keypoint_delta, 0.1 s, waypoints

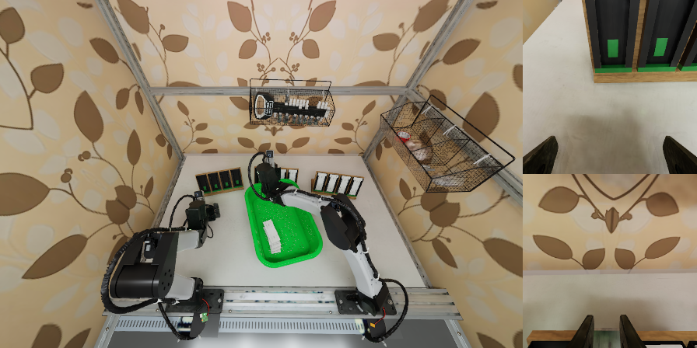R 39 628 580, 8 24 97, 100 -5 -7, 24. L -276 749 409, -19 56 80, 98 2 22, 94. Camera 792, -1 77 63, 100 1 0

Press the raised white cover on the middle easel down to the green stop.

R501500510502495501493498501 L500500500500499500500499500
